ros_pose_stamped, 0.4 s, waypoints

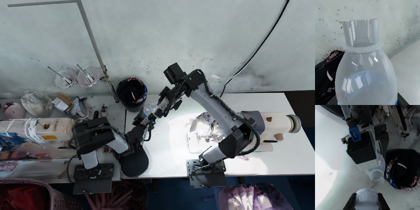R 231 -64 252, 11 49 -87, 54 70 46, 29. L 265 6 138, 96 -27 -4, -26 -83 -49, 60. Camera -192 -27 924, 54 -3 -84, -5 -100 0
right_pose: {position: {x: 0.2312, y: -0.0644, z: 0.2519}, orientation: {x: -0.286, y: -0.923, z: -0.257, w: 0.022}}
right_gripper: {position: 0.0291}
left_pose: {position: {x: 0.2650, y: 0.0061, z: 0.1377}, orientation: {x: -0.667, y: 0.277, z: -0.686, w: 0.083}}
left_gripper: {position: 0.0596}

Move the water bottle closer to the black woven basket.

right_pose: {position: {x: 0.2407, y: -0.0629, z: 0.2418}, orientation: {x: -0.298, y: -0.920, z: -0.254, w: 0.003}}
right_gripper: {position: 0.0179}
left_pose: {position: {x: 0.2588, y: -0.0026, z: 0.1414}, orientation: {x: -0.660, y: 0.302, z: -0.685, w: 0.072}}
left_gripper: {position: 0.0488}
